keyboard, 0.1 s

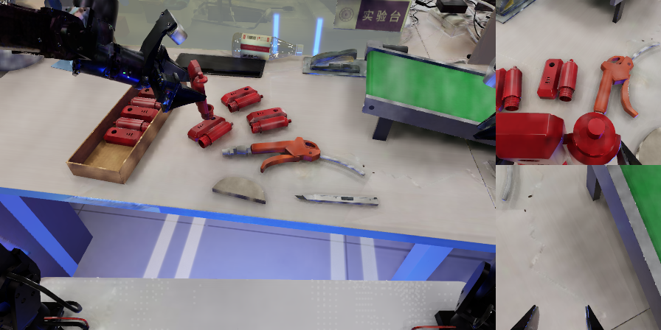R 388 370 418, -47 82 33, 57 0 82, 32. L -104 330 511, 79 53 31, 36 0 -93, 68. Camera 491, -2 73 69, 100 2 0

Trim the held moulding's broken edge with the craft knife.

R> a26 f5 s2 q3 z5 L> x41
